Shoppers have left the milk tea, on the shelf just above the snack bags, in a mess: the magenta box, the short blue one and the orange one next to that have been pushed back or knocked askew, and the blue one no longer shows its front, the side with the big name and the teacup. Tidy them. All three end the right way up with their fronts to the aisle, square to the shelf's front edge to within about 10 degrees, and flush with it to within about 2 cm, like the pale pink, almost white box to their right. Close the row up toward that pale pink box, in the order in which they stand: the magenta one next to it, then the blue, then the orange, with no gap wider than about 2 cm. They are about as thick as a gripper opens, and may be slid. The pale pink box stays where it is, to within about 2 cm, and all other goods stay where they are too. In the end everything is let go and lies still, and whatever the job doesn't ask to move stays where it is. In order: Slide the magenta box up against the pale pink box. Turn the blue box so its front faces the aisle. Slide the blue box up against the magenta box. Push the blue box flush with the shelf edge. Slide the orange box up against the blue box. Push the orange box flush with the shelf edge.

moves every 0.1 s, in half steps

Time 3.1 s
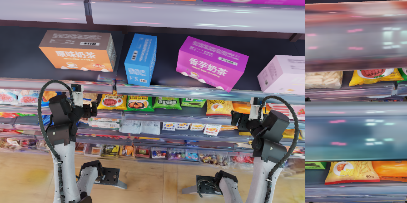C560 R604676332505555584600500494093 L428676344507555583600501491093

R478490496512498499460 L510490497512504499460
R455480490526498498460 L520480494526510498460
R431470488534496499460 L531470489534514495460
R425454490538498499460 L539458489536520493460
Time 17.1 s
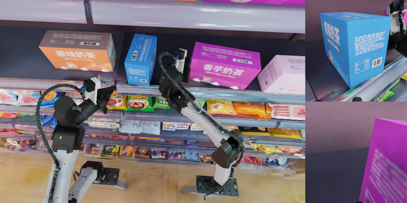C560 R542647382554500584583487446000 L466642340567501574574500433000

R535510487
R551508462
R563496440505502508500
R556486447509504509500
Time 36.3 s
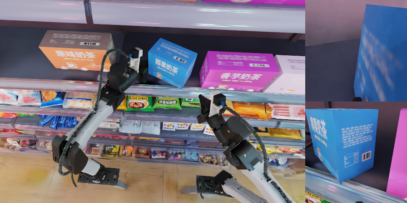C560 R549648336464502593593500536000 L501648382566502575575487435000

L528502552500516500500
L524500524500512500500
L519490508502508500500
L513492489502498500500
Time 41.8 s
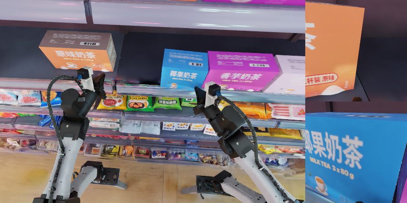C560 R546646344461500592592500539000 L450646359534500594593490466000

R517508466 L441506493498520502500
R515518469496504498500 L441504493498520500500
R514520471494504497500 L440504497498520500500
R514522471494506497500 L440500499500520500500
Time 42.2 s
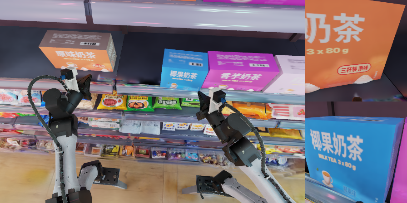C560 R548645337461499592592500539000 L435649359536503593593488465000

R510520481494506497500 L440492499504520502500
R509522493494506497500 L440478499508520503500
R506522503494504497500 L438470499510520505500
R505522508494504497500 L436468499511518507500
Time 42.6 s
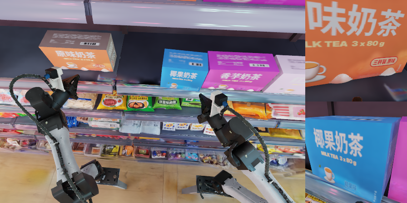C560 R549645335462499593593500538000 L421650360538504592592485463000

R502520506494504497500 L434472502511518507500
R502518506496504496500 L432476504511516507500
R502516506 L430478508509516507500
R500512504 L429480512509516507500
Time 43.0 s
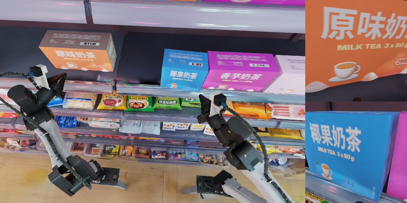C560 R549647335463501593593500537000 L407649362541502591590486460000

R500504502 L429480514509514507500
L427482518509514507500
L426484524506514505500
L426484526506514505500
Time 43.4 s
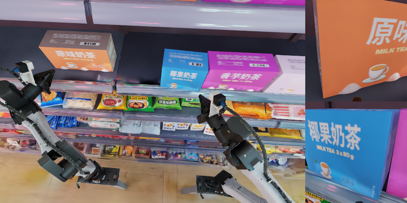C560 R549648336464502593593499536000 L394648367545501589589488456000

L431488538504512506500
L438490547504512504500
L442492555502512504500
L458496568502512504500
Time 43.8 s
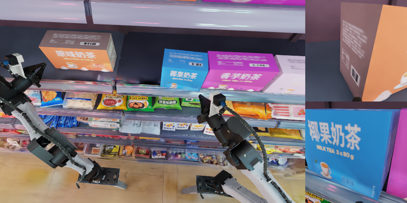C560 R549648336464502593593499536000 L383647375548500588587491452000

L474498576500512502500
L488502577500512500500
L499506560498510498500
L504508550498506498500
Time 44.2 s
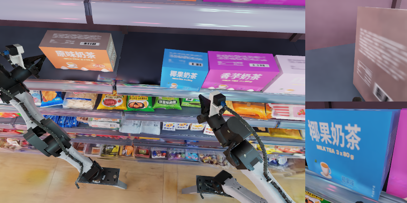C560 R549648336464502593593499536000 L381646385554500584584493447000

L504508544
L506504544498502498500
L508508544
L503510538
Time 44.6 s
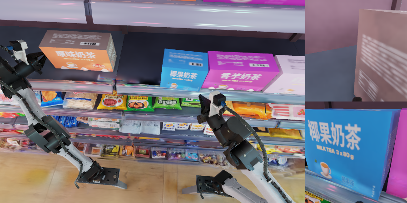C560 R549648336464502593593499536000 L384646390556500583583493445000

L499512532498500496500
L497510530
L499508530
L499506530498502498500
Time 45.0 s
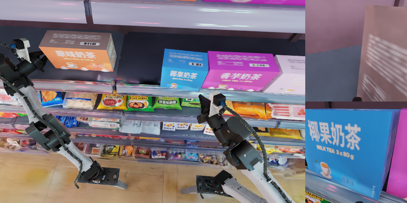C560 R549648336464502593593499536000 L384647394556500583583493444000

L500504528
L498506522
L497510516
L495512512
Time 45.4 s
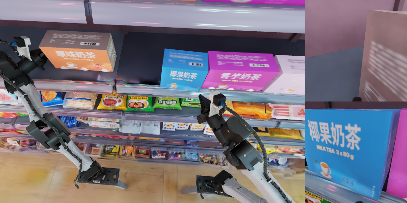C560 R549648336464502593593499536000 L385646395557500582582493444000

L495512512
L495512512
L495512512
L495510510
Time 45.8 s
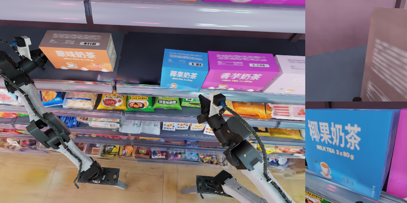C560 R549648336464502593593499536000 L384647396556500583582492444000

L497506506
hold
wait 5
L514498499
L526500498
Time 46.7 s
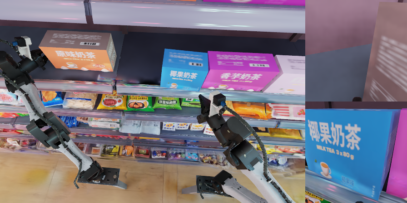C560 R549648336464502593593499536000 L384647397556501583582491444000

L530500497
L527494492
L535482489
L543482490
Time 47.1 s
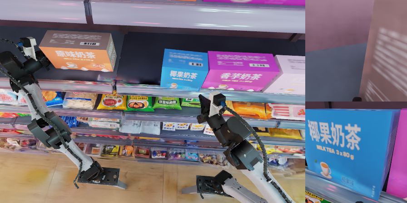C560 R549648336464502593593499536000 L388650398556501583582489444000

L564482493504502502500
L578482495
L596482494504508502500
L612482493502512500500
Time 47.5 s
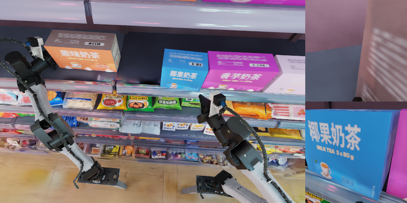C560 R549648336464502593593499536000 L396650400555501584583490446000

L588482491502512500500
L575482484502510500500
L564482479504506502500
L566482474504506502500
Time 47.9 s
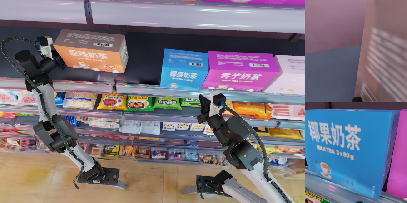C560 R549648336464502593593499536000 L405650400556502583583489445000

L562482477504510502500
L558482475504510502500
L550482472504510502500
L549482468504510502500
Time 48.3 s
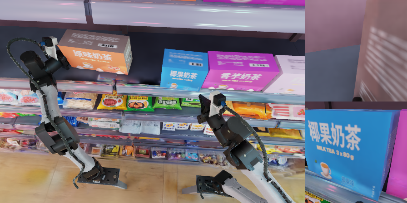C560 R549648336464502593593499536000 L410650399556502583583489445000

L551480468504512502500
L549480468504512502500
L547480468504512502500
L547480468504510502500
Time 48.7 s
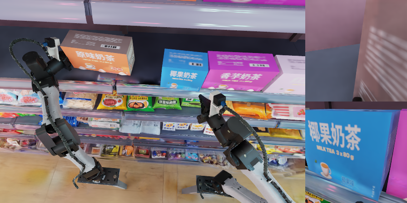C560 R549648336464502593593499536000 L412650398556502583582489444000

L547480468504512502500
L544480470504512502500
L538482473504512502500
L532482473504510502500
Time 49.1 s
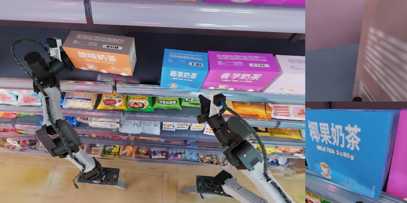C560 R549648336464502593593499536000 L414650397557502582582489444000

L530482473504510502500
L530482473504510502500
L530482473504510502500
L528482478506510501500
L523484484506510501500
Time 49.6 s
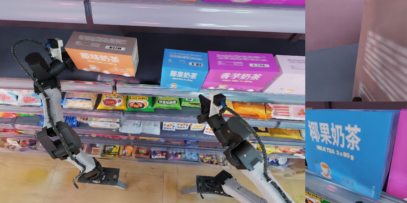C560 R549648336464502593593499536000 L417649395559502581580489442000

L511488491504506502500
L502492496
L498494498
L498494500
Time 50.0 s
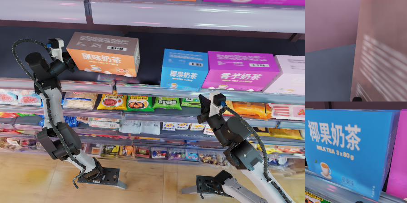C560 R549648336464502593593499536000 L419648394561501580579490440000

L496494500
L496496500
L496496500
L496496500
L496496500
L496496500
L496496500
L496496500
L496496500
L496496500
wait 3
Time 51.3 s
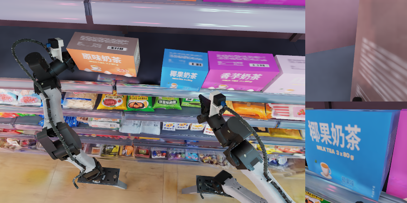C560 R549648336464502593593499536000 L419647394561501579579491440000

hold
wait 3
L482504505
L465504509
L464504525498508498500
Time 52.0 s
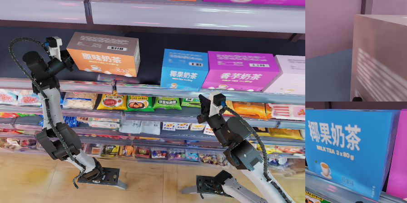C560 R549648336464502593593499536000 L418643393562499579578494438000

L460518546494514495500
L482544576483522489500
L506560590477526486500
L519558579475522486500
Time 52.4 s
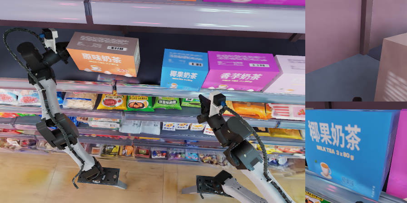C560 R549648336464502593593499536000 L415641402570498571571497430000

L530552544477514486500
L533548513479506488500
L520546504481500490500
L514538501485498493500
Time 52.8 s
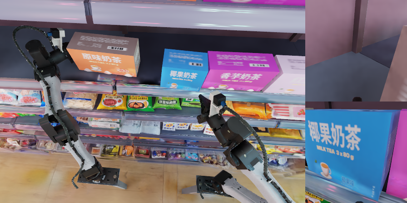C560 R549648336464502593593499536000 L421645404574499567566490426000

L522522502492498495500
L531520505492500497500
L552522504492504497500
L576522500492510497500
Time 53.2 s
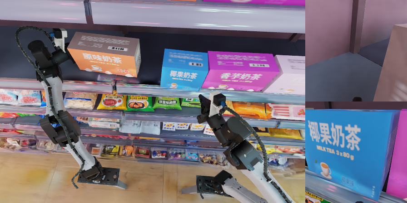C560 R549648336464502593593499536000 L424645403574499567567490426000

L593522488492514495500
L601520479492518497500
L594520470492518497500
L585518461492518497500
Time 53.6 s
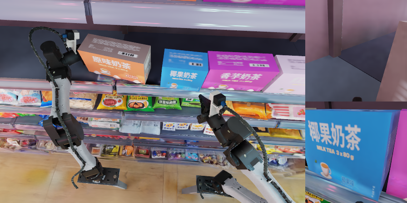C560 R549648336464502593593499536000 L438645400579499561561489421000

L558518471492512499500
L547516464494512499500
L541518462492512499500
L539524459492512497500
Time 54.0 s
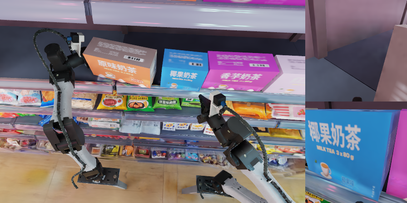C560 R549648336464502593593499536000 L444645395581499558558489419000

L535520467492512497500
L532520469492514499500
L524520472492512499500
L520522470492512499500
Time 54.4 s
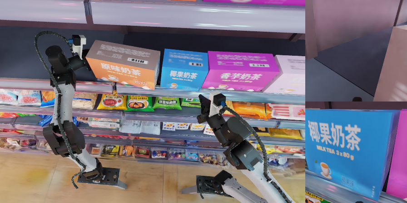C560 R549648336464502593593499536000 L446645390583499555555489417000

L518522470492510499500
L516522473492510499500
L514522475492510499500
L512522477492510499500
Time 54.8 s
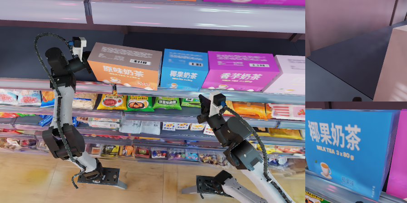C560 R549648336464502593593499536000 L448644387585499553553489416000

L510522479492508499500
L509522485492506499500
L507524489492506497500
L505524494492504497500
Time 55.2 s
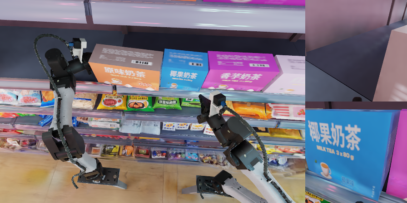C560 R549648336464502593593499536000 L448644385585499552552490415000

L504524496492504499500
L504524498490504497500
L504524498490504497500
L504524498490504497500
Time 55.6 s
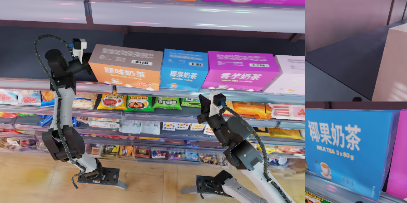C560 R549648336464502593593499536000 L448645385585499552552491415000

L504522498490504497500
L506520498490504497500
L504516500490504499500
L504516500492504499500
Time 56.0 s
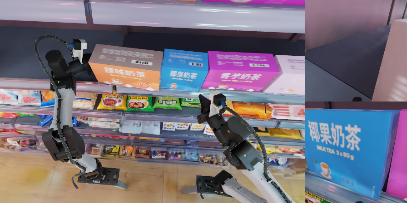C560 R549648336464502593593499536000 L448646385585499552552489415000

L504514500492504499500
L506510499494504499500
L504510500494504499500
L504508500
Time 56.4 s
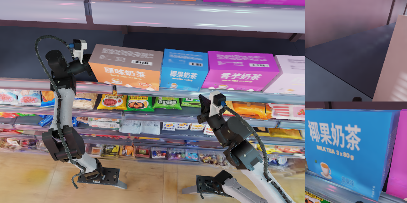C560 R549648336464502593593499536000 L448646385585500552551487415000

L504508500
L504506500
L504504500
R478502502 L501504492
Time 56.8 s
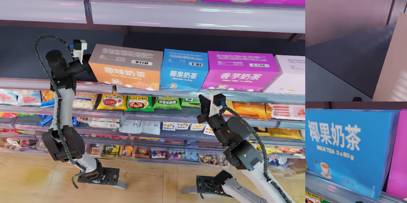C560 R549648336464502593593499536000 L448646384586500552551486415000

R458500504 L498504482
R432500506 L498504482
R426496508 L499502484
R437494509500506502500 L503496486
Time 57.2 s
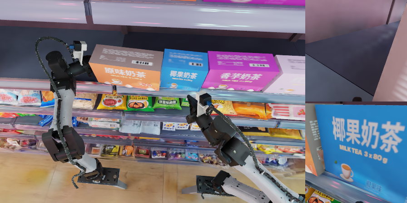C560 R536650336460504591591498540000 L448648384586501551551484415000

R441490511502508504500 L503494488
R441482511504510506500 L499492490
R443486511504510506500 L499490492
R437490513502508504500 L487490513506498501500
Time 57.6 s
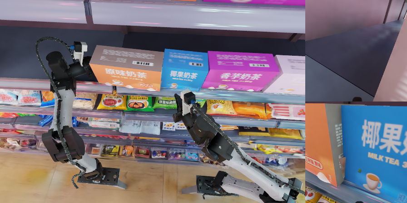C560 R524649337460503592592498540000 L449648383587501549549483414000

R435492516502508504500 L475490534506498501500
R439488515502508504500 L469488543506496501500
R435492519502506504500 L457490534508488503500
R434494524502506504500 L445494517508478503500
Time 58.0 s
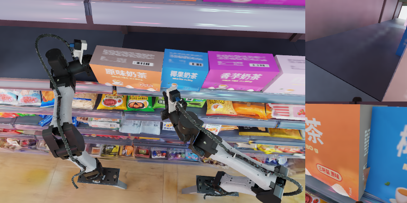C560 R512649340461503592592498539000 L448648384589501545544483412000

R440492523502506504500 L439494509508474503500
R448496520 L435494485510464505500
R457496518 L437488463515458507500
R465494517 L438484455515454509500
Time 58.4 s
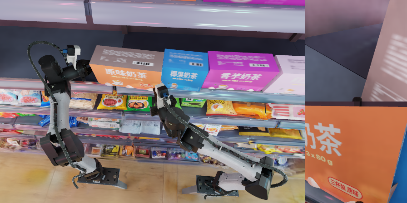C560 R503649344463502593593498537000 L442649377585501552551483416000

R478496520 L442482453515452509500
R492502525 L446488454515450511500
R500504526 L450496456511450509500
R502502526 L450494454511450509500
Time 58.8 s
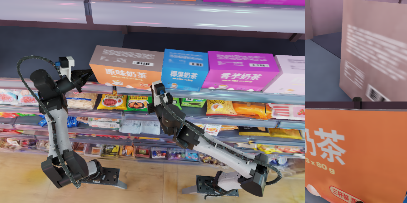C560 R501648347464501593593499536000 L439647364577501563563489423000

R502502526 L448492452511450509500
R498504522 L448496454509452507500
R498506522 L448496456509452507500
R500506524 L451498462507456507500
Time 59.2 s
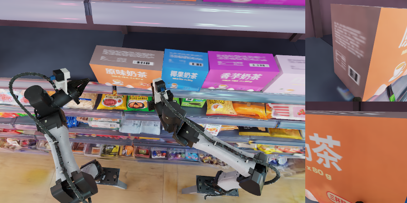C560 R501647349463500593593499537000 L436647351567500574574494433000

R500508522 L451500470504458506500
R502510522 L452500480504462506500
R502512520 L453502492502466504500
R501512516 L456502498502468504500
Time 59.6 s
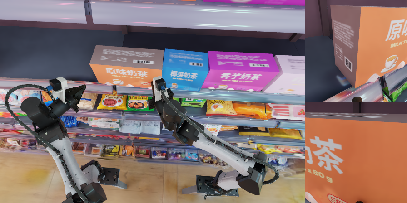C560 R501647350463500593593500537000 L435646344561500580580496439000

R501514514 L456502502502470504500
R501514514 L458500502502472504500
R501514514 L460498503502472504500
R501514514 L460498503504472504500
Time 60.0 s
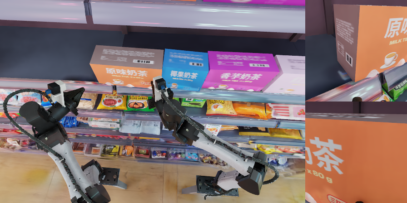C560 R501647351463500593593500537000 L434647341557501582582496443000

R501514512 L460498503504472504500
R501514508 L458498504504472504500
R501514506 L461494509502476504500
R500514504 L461496515502478502500
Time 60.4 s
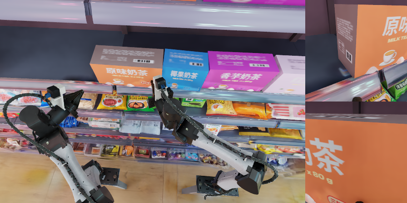C560 R501647351463499593593500537000 L434647338554501584584497446000

R500514504 L463496519502478502500
R500514502 L465492517504480504500
R500514502 L463492517504480504500
R500514502 L463494519504480504500
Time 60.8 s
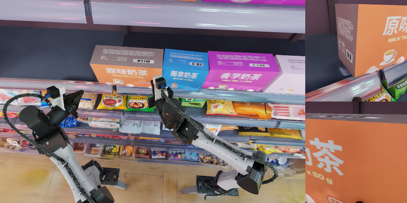C560 R501647351463499593593500537000 L433647338553501585585497447000

R500514502 L469492517504480504500
R500512502 L475492514504484504500
R500512502 L481494510502488504500
R500512502 L488494505502494502500
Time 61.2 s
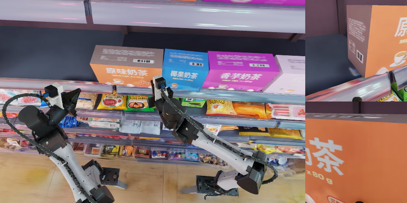C560 R501647352463499593593500537000 L430647340548500588588498452000

R500512502 L494494502
R500512502 L500494500
R500510502 L504494498
R500510502 L504496498
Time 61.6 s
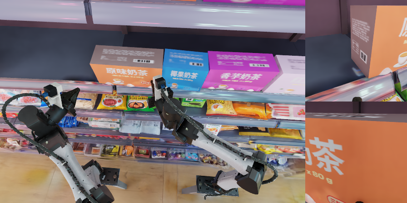C560 R501647352463500593593500537000 L429647341546500589589499454000

R500510502 L504496498
R500510502 L504496498
R500510502 L504496498
R500510502 L504498498
R500508502
R500508502
R500508502
R499508484 L500500500500500500540
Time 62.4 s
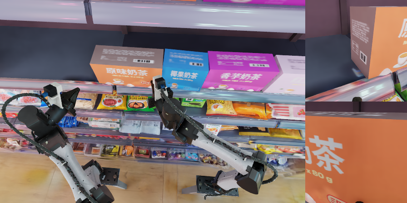C560 R501647352463500593593499537000 L429646341546500589589499454007

R497506468 L500500500500500500540
R513508459498500498540 L500500500500500500540
R530498455500500500540 L500500500500500500540
R554466445505498508540 L500500500500500500540
